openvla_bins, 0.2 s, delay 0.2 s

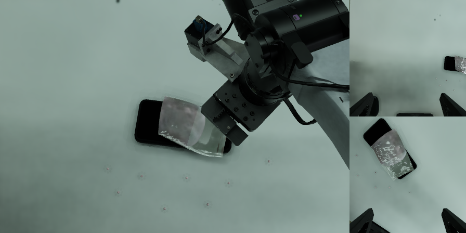R 100 -19 660, -6 23 97, 70 -69 21, 95. L -274 -61 532, 2 -13 99, 100 3 -1, 95. Camera 790, 0 -33 -94

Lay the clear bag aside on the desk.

118 136 154 119 126 104 255 128 128 128 128 128 128 255
